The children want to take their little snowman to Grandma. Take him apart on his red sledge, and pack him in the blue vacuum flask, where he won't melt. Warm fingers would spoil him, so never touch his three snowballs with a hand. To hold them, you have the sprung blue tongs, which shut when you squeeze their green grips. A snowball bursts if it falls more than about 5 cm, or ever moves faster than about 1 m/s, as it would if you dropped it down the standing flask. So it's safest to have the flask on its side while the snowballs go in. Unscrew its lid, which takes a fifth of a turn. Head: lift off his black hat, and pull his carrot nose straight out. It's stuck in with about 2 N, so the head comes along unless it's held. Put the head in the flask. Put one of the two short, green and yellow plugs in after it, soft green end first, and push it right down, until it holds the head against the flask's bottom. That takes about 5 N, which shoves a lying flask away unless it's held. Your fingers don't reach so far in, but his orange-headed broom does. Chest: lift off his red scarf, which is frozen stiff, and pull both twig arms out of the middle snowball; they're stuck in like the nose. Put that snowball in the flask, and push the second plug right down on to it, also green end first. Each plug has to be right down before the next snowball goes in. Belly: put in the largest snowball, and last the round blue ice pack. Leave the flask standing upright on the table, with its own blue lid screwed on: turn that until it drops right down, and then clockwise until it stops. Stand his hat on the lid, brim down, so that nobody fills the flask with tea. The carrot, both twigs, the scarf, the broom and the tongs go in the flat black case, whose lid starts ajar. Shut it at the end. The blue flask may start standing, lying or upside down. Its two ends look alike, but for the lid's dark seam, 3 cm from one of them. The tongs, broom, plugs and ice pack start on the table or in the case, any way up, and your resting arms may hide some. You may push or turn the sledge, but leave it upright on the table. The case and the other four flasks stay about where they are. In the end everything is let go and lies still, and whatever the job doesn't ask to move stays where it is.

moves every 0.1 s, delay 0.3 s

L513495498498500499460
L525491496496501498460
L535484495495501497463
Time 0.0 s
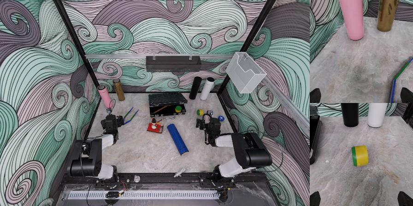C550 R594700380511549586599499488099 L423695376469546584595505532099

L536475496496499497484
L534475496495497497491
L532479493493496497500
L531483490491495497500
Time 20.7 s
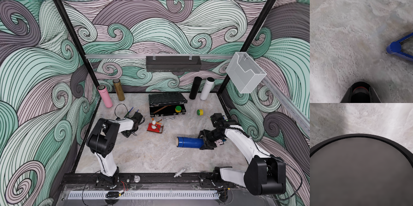C550 R572695327453588495500495400065 L444717361452582531552499585036

L500500500500500500520
L500500500500500500507
hold
hold
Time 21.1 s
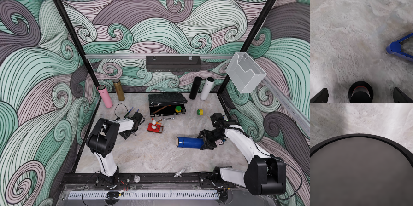C550 R572695327453588495500494400065 L444717361452582531552499585087

hold
L508478496500501500500
L516455493501502500500
L519449489502509502500
L517453485502515505500
L513470484504517506500
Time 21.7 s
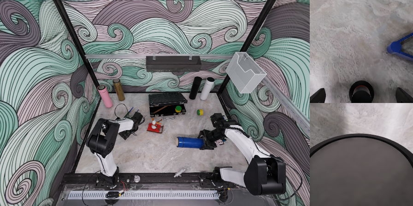C550 R572695327453588495500494400065 L446713360453582531553499585087

L512481489507517507500
L513484492509518507500
L515480496511519507500
L517476498513521507500
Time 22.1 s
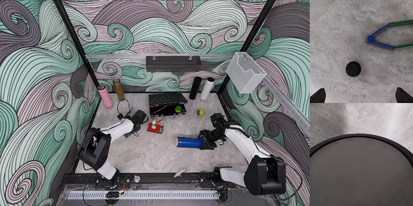C550 R572695327453588495500494400065 L453700357459580544566493575087

L518474498514522507500
L519475498514522507500
L520475499514522507500
L521477500514522507500
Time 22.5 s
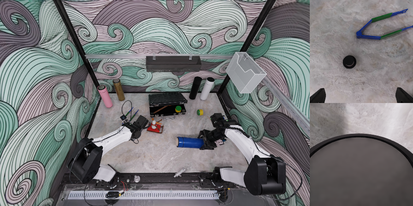C550 R572695327453588495500494400065 L459695353468574560581489557087

L521478499514522507500
L522481499514522506500
L523482499515523506500
L524484499515523505500
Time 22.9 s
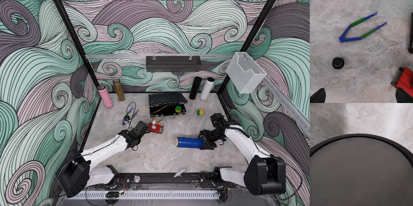C550 R572695327453588495500494400065 L465689351481565574593487535087

L525485499515523505500
L526485500515522504500
L526485500513520502500
L524486500512518501500
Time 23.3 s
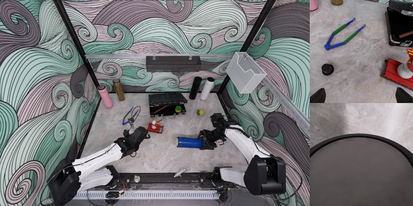C550 R572695327453588495500494400065 L470686348496556583599491511087

L519487502509513499500
L517489501508511499500
L516490501507511499500
L517490499507511499500
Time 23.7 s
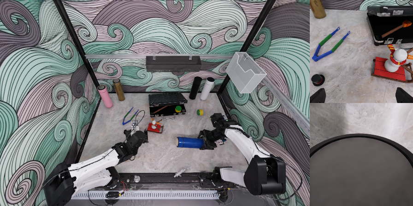C550 R572695327453588495500494400065 L475685347509548587600494493087

L516490499507511499500
L517490499508512499500
L514491500507509498500
L512491500505507498500
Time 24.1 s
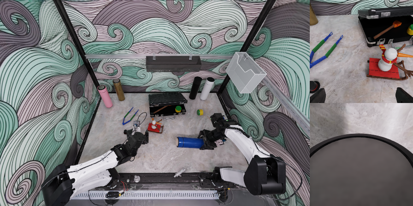C550 R572695327453588495500494400065 L478684346516545588599497484087

L510490501504504497500
L508491502504503496500
L507491502504502496500
L507492502503502496500
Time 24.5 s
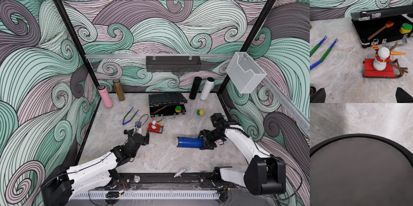C550 R572695327453588495500494400065 L479684346520543588598499478087

L505494502503502497500
L504496501
L502498500
hold
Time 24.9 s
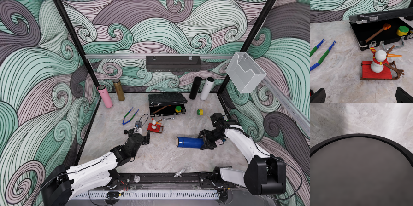C550 R572695327453588495500494400065 L481682346523541589597497476087

hold
hold
hold
L507499497503507502500
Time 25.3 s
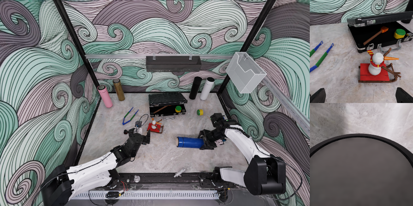C550 R572695327453588495500494400065 L481681347524539589597496476087

L514497494506514503500
L520494492509519504500
L523490492511522503500
L526487492512523503500
L527487491513525503500
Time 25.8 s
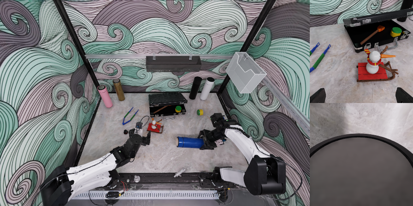C550 R572695327453588495500494400065 L483682345531537587594500466087

L528486491513525503500
L527486491514525503500
L528485490514526503500
L527487489513526503500
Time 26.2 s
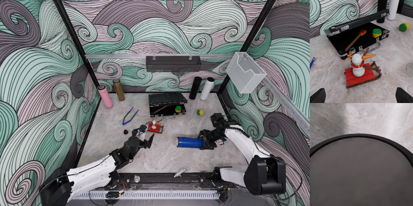C550 R572695327453588495500494400065 L490681342550530581584508446087

L527489488513526503500
L528490487513526503500
L528494487513527503500
L527495487514527503500
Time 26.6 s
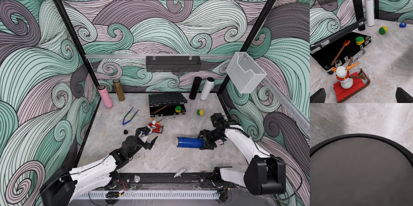C550 R572695327453588495500494400065 L497678340567524570568517429087

L527496486514527502500
L527495485515527501500
L527496485515527501500
L526495486515527500500
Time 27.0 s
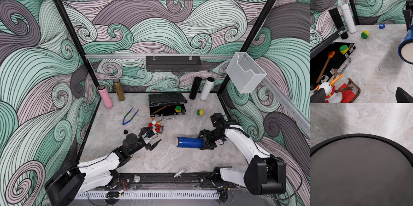C550 R572695327453588495500494400065 L505680337581522554548528417087

L526493487516527500500
L527490489516527499500
L527490490517527499500
L526494489516527499500
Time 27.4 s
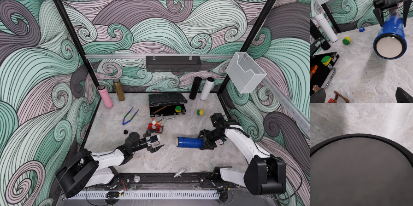C550 R572695327453588495500494400065 L512684333592522534524537410087

L524496488514524499500
L521497489512521500500
L515496491509515499500
L514497495505511499500
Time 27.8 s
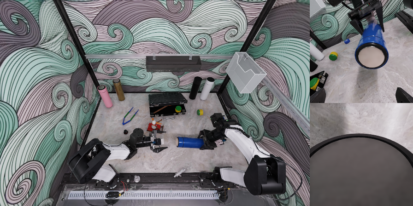C550 R572695327453588495500494400065 L520684330597520513501549413087

L513501496502507500500
L514500498501505500500
L514498500501503499500
L513498502
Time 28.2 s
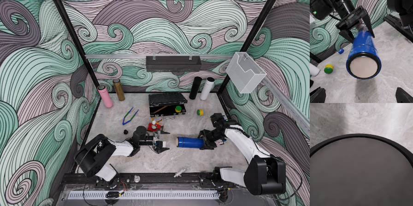C550 R572695327453588495500494400065 L523684328598520503491555417087

L513499504
L512499505500501500500
L509497506
L507497507
